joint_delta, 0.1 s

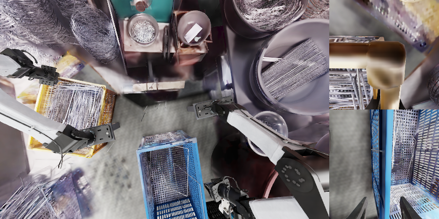R joints 171 117 69 -28 14 -9, -392 -204 -19, -18 28 -94, 6 96 27, 49. L joints 28 150 81 -14 -2 -39, 373 516 -195, 10 9 -99, 92 -39 6, 14. Camera 55 1 554, -2 -10 -99, -22 -97 10

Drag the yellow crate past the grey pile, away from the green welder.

R500500500500500500501 L535436515417514512486
